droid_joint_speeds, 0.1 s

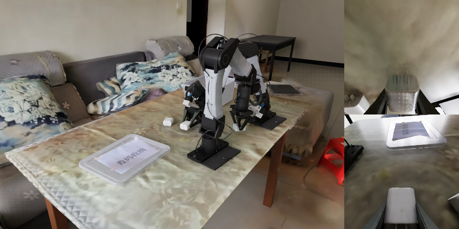R joints 46 111 41 29 -44 -28, 197 139 29, -12 87 -47, 99 11 -5, 41. L joints -91 86 49 -55 0 31, -2 7 41, 1 4 -100, -85 53 2, 41. Camera -533 988 553, 64 -66 -39, -71 -70 0

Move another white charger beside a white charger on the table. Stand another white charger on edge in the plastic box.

[-0.06, -0.50, 0.31, -0.89, 0.03, 0.01, 0.67, 0.00, -0.02, 0.07, -0.06, 0.00, 0.00, 0.66]
